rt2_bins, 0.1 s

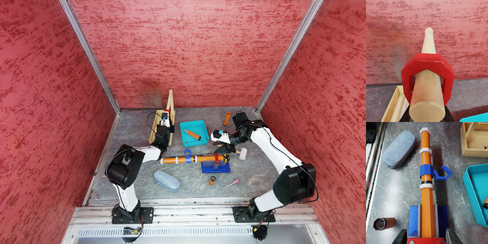R 273 -123 206, -1 72 -70, 100 2 0, 42. L 488 146 199, 100 -5 -3, -5 -100 -2, 26. Camera -116 51 888, 64 0 -77, -1 -100 0

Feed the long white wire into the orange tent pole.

0 128 128 128 128 128 128 139 122 128 128 128 128 128 255
